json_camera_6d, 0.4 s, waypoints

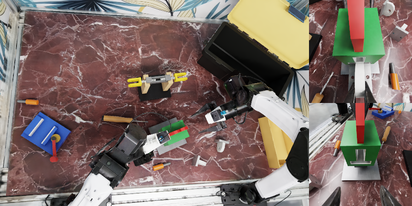R 160 75 810, -88 41 23, -38 -91 17, 59. L -9 135 759, 52 -7 85, 37 91 -16, 12. Camera 857, 17 -24 -96
{"right": {"position": [0.160, 0.075, 0.810], "rotation": [-0.282, -0.057, -0.958, -0.380, -0.910, 0.166], "gripper": 0.059}, "left": {"position": [-0.009, 0.135, 0.759], "rotation": [0.769, -0.400, -0.499, 0.374, 0.914, -0.155], "gripper": 0.012}}

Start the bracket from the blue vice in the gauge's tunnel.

{"right": {"position": [0.160, 0.074, 0.810], "rotation": [-0.281, -0.055, -0.958, -0.380, -0.910, 0.164], "gripper": 0.060}, "left": {"position": [-0.002, 0.130, 0.755], "rotation": [0.763, -0.400, -0.507, 0.375, 0.914, -0.156], "gripper": 0.000}}
